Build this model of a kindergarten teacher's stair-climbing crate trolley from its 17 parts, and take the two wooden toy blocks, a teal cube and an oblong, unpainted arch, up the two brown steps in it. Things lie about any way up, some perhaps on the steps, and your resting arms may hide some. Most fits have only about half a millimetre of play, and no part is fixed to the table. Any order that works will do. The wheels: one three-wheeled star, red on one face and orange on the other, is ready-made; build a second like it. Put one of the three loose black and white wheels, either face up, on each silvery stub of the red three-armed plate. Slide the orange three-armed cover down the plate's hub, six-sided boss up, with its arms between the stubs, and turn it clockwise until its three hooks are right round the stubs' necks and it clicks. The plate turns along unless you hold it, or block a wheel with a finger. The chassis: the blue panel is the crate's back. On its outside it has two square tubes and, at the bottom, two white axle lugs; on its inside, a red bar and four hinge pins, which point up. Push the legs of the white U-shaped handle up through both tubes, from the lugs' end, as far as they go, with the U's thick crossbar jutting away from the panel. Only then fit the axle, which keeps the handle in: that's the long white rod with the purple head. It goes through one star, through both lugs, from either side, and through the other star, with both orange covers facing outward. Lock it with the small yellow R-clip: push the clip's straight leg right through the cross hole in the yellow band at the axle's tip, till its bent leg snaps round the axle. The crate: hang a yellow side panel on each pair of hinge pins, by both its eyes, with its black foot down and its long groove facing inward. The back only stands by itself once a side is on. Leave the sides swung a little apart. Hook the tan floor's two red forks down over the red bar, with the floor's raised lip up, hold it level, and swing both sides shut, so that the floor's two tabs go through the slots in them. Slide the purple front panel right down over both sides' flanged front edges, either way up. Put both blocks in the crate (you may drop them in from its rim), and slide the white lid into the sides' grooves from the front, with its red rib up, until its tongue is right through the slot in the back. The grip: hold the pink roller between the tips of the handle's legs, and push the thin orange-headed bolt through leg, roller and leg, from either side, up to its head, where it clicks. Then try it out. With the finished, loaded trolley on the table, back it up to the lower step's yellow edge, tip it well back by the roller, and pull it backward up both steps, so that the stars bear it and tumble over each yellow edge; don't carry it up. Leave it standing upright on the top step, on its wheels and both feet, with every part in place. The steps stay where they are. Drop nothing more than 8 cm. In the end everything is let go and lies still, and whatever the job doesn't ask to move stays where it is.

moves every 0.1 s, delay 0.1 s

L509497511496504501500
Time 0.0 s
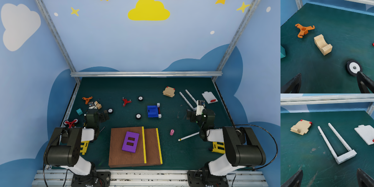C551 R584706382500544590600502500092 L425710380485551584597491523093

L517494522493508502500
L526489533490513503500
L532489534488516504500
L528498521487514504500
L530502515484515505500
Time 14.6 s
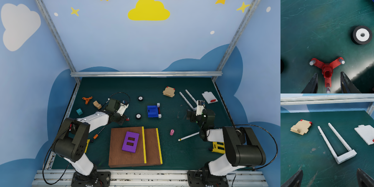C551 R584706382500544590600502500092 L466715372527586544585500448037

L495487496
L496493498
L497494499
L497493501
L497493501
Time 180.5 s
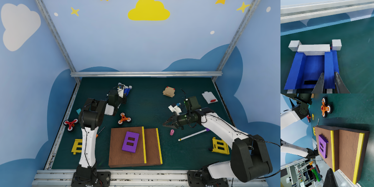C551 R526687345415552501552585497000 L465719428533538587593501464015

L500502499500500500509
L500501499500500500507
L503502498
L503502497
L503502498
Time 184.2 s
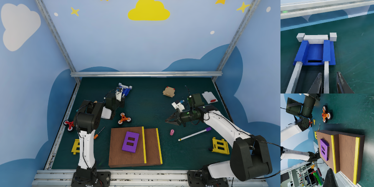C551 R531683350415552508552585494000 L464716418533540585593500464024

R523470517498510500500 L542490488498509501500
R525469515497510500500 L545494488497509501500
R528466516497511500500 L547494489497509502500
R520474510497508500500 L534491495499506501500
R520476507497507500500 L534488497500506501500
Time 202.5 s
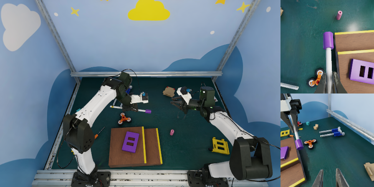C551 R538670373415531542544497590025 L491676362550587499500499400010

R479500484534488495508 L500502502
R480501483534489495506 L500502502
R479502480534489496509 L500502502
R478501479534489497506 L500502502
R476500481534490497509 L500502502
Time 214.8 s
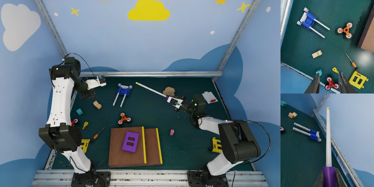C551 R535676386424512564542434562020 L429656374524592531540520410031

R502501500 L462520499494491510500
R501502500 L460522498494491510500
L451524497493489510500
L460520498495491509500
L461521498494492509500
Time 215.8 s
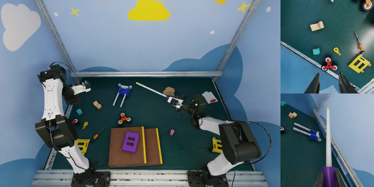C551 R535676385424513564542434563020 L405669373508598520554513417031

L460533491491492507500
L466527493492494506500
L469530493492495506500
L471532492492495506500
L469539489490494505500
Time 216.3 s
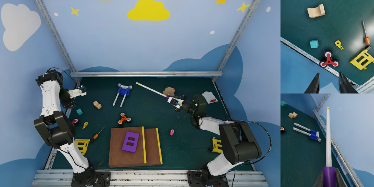C551 R535676385424513564542434563020 L396679371505599512559507420031

L473531491492495505500
L476533491493496505500
L480532491494497505500
L481533491494497504500
L481531492495497504500
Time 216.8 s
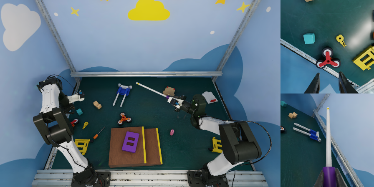C551 R535676385424513564542434563020 L389692369504600504563501422031

L484522493496498505500
L487519493496498505500
L489517494497499504500
L490518493496499504500
L491518492496499503500
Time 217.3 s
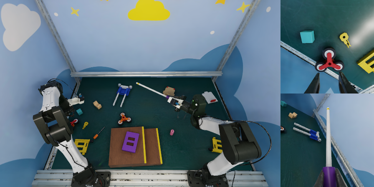C551 R535676385424513564542434563020 L387698369503600503563500423031

L491517491496498503500
L491516491496498504500
L492516491496498504500
L492515491496498503500
L492512492496498503500
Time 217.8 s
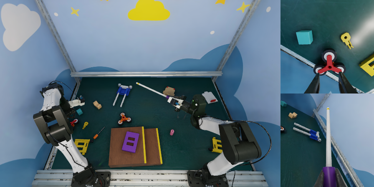C551 R535676385424513564542434563020 L387702368503600502564500423031

L492509492497498503500
L493508491497498503500
L493507491496498503500
L494506491496499503500
L494505491496499503500
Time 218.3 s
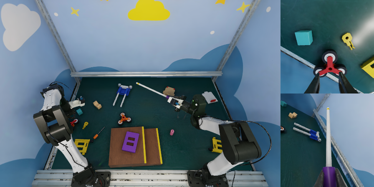C551 R535676385424513564542434563020 L386703368502600502564500423031

L495505492497499503500
L496503494498499502500
L497501497
L498499500
hold
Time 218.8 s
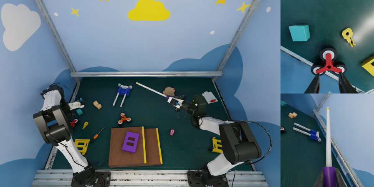C551 R535676385424513564542434563020 L385705366500600499564499423031

hold
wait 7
L502506501
L502514501
L502520501
L502520502
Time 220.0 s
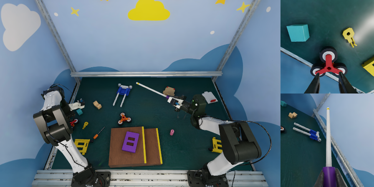C551 R535676385424513564542434563020 L385708365500600499564499423031

L501516504
L501515505
L501514504
L501515503
L502514502
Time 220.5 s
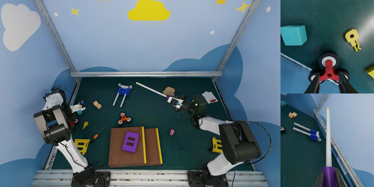C551 R535676385424513564542434563020 L385712366499600501564501423031

L502514502
L502514502
L502514502
L503512501
L503510501
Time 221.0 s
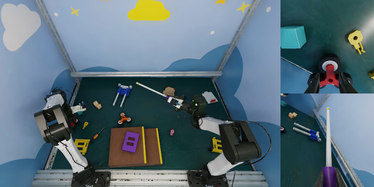C551 R535676385424513564542434563020 L384715366499600501564501423031

L503508501
L503507501
L503507500
L503507500
L503506500
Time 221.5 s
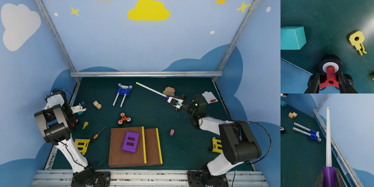C551 R535676385424513564542434563020 L384715366499600501564501423031

L503504500
L502502500
hold
hold
hold
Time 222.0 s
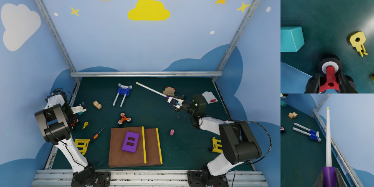C551 R535676385424513564542434563020 L385716366499600500565500424031

hold
hold
hold
L501500500500500500488
L501500500500500500488
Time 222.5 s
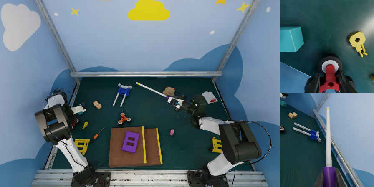C551 R535676385424513564542434563020 L385717366500600500565500424028

L500499500500500500493
L500499501
hold
hold
L499499501500500500482
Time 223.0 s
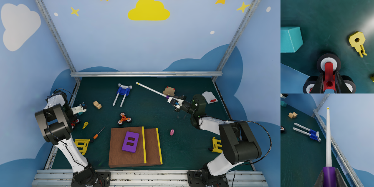C551 R535676385424513564542434563020 L385717366500600499565500424019

L499498501501500500482
L498492501500500501487
L499485501500500501487
L498478501500500501488
L498472501
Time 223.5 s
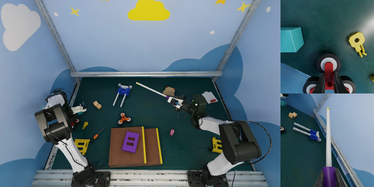C551 R535676385424513564542434563020 L385715366500600500565500424014

L499477500
L500483498
L500487497
L499487499
L498487500
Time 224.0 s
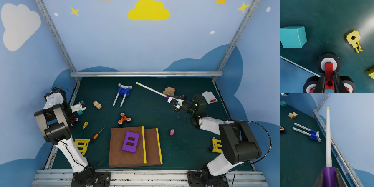C551 R535676385424513564542434563020 L385713366500600499565499424014

L498487501
L498488501
L498490501
L498491501
L498494501
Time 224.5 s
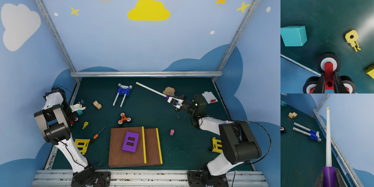C551 R535676385424513564542434563020 L385710366500600499565499424014

L498497501
hold
hold
hold
R501510493500495499490 L505489502502502498490
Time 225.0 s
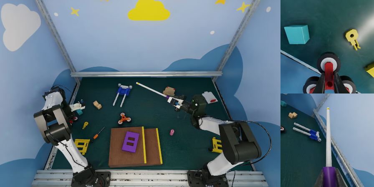C551 R535676385424513564542434563020 L384709367499600500565501424014

R502519485500490499490 L511478504503503497490
R503528476500485499490 L524472507506506493490
R502532469501481499490 L537471509509510489490
R499522473503483499490 L536481506507509488490
R498517468505481500490 L539488505507511486490
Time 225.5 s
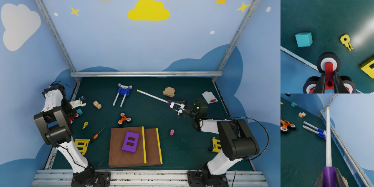C551 R538687379417515554534437570020 L391700369504600506561503420014

R499516464506479501490 L542493505508512484490
R501517464505480502490 L540495504508511485490
R502518460504479502490 L544495503509513484490
R503516456505478503490 L546495504510513483490
R502513459505480503490 L541497504509512484490
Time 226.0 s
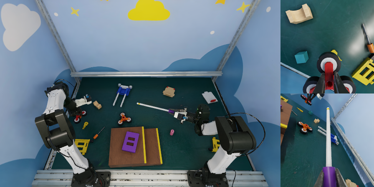C551 R539692369409512540524436573020 L403696369517598513552502415014

R503513457504480504490 L545496504510513483490
R503511455504479505490 L547495505512514482490
R503508462504482505490 L540496504511512484490
R501505473503487504490 L543493504512513483490
R499502483502491502490 L545492504514513482490
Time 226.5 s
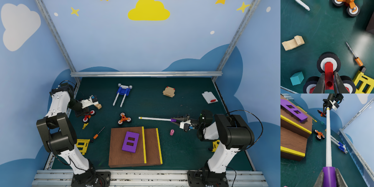C551 R541697356403506522513433573020 L418694369535592518540503409014

R499501488500494501490 L539494503512512484490
R500502491498495501490 L543492502513512483490
R500503492497496501490 L545490502515513481490
R500502493497497501490 L538492501512511483490
R500502494497497501490 L541489500514512482490
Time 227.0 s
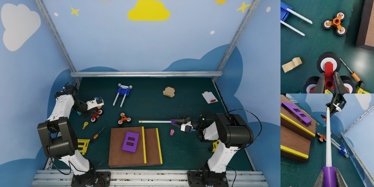C551 R541696354402505518510431572020 L432692367551583522529508405014

R500502496497498501490 L543486500515512480490
R501502497 L537489499513511483490
R501502499 L540486498514512481490
R500502499 L543484497516512480490
R500502500 L536488497513510482490
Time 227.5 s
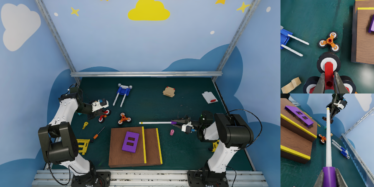C551 R541696353401504516509432573020 L443688365565572525520515403014

R500502500 L538484495514511480490
L539482495516512478490
L545481488517514476490
L549478484518516475490
L547475483518516474490
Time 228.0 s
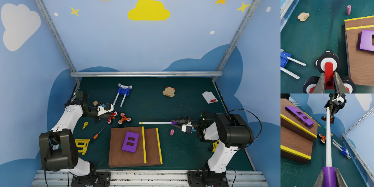C551 R541697353401504516509433574020 L456686360578558524512524404014

L544474482518516473490
L542476479516516472490
L540476476515517473490
L529478483512513478490
L525478484511513480490
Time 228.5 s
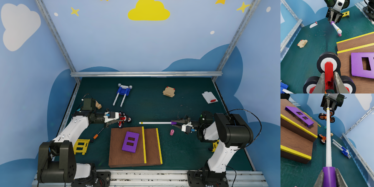C551 R541697353401504516510434574020 L472681350593533516503538408014

L522480484510512482490
L522484481508513483490
L519485482507512485490
L512485489507510488490
L510486490506508490490
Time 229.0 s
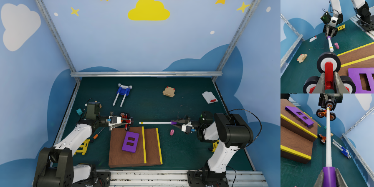C551 R541697353401504516510434574020 L479678345597520510501543410014

L509487490505507491490
L509490487504507491490
L509490488504507492490
L508490490504506493490
L508489490504506493490
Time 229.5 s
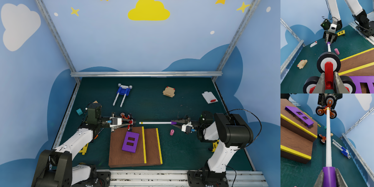C551 R541697353401504516510433574020 L482675343599513508501545411014

L507491489504506493490
L505493491504506495490
L503494493505505496490
L501495494505505497490
L501496494504505497490
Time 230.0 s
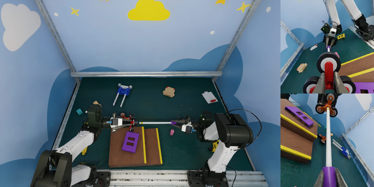C551 R541697353401504516510433574020 L484674341599510507501545411014

L501498494504505497490
L501498494504504498490
L501500495503504498490
L501501497502503499490
L501502499
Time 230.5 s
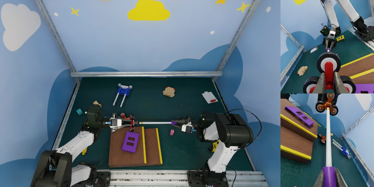C551 R541697353401504516510433574020 L484672340600507503499548412014

L500502500
L500502501
hold
hold
hold
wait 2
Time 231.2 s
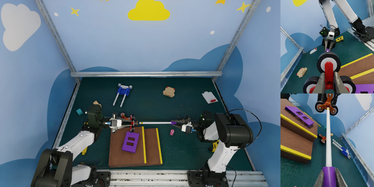C551 R541697353401504516510433574020 L484673340600507502498548412014

L501501501
L502501501
L504502501
L504502502
L504501504
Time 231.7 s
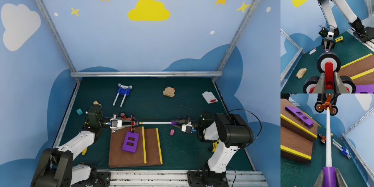C551 R541697353401504516510433574020 L485673339600507500497549413014

L504501505
L502500505
L501499504
L500499504500497500490
L500499504
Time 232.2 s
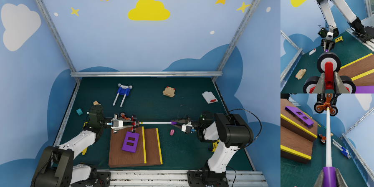C551 R541697353401504516510433574020 L486674339600507500497549413014

L500499504
L500499503
L500499502
hold
hold
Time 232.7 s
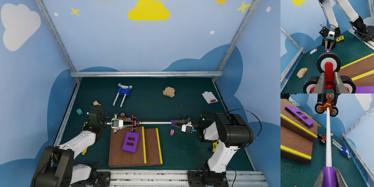C551 R541697353401504516510433574020 L486673340600507503499549413014

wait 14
L501500500
L502501500
L503501501
L503501501
L503502503
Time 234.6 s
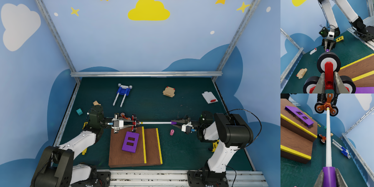C551 R541697353401504517510433574020 L487673340600507502498550413014

L503503503
L503503504
L504504504
L505504504
L506505504
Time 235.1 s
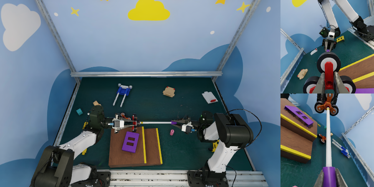C551 R541697353402504517510433574020 L487673340600507503499551414014

L506505503
L506505502
R498500499 L506505501497501500490
R497500498 L506505500497501500490
R497500498 L506505500497502500490
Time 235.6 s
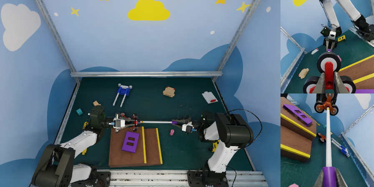C551 R542697353402504519511434574020 L488673341600507504500551414014

R497499498 L506504499497502500490
R497498497 L506504498497502500490
R497498497 L506504498497502500490
R497498497 L506504498498502500490
R497498497 L506503498498502500490
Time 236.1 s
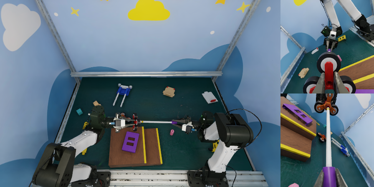C551 R542697354402505519511434574020 L488674342600506505501551414014

R497498497 L506503498498503501490
R497498497 L506503498498503501490
R497498497 L506503498498503501490
R497498497 L506503498497503501490
R497498497 L505503498497502500490
